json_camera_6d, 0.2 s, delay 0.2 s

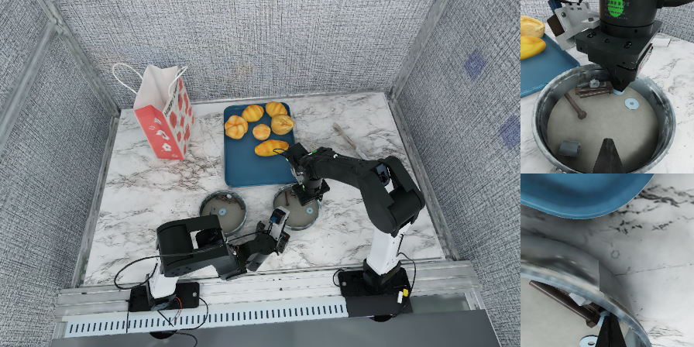R 166 85 1006, 8 47 88, 90 -41 13, 0. L 79 146 936, 58 -53 62, 81 49 -34, 0. Camera 935, -2 -50 -87
{"right": {"position": [0.166, 0.085, 1.006], "rotation": [-0.418, -0.783, 0.461, 0.904, -0.406, 0.131], "gripper": 0.000}, "left": {"position": [0.079, 0.146, 0.936], "rotation": [0.125, -0.696, -0.707, 0.805, 0.487, -0.338], "gripper": 0.000}}

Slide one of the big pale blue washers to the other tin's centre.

{"right": {"position": [0.158, 0.106, 0.998], "rotation": [-0.418, -0.783, 0.461, 0.906, -0.399, 0.143], "gripper": 0.000}, "left": {"position": [0.074, 0.156, 0.948], "rotation": [0.188, -0.712, -0.677, 0.806, 0.506, -0.308], "gripper": 0.000}}
